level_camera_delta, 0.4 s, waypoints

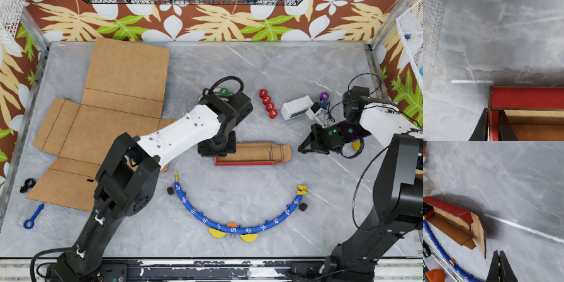R 264 810 342, -56 83 2, 83 56 4, 2. L 16 834 335, -1 100 0, 100 1 1, 8. Camera 854, 0 91 41, 100 0 0

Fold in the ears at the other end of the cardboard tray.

R499511495498499500499 L500500500499499500492
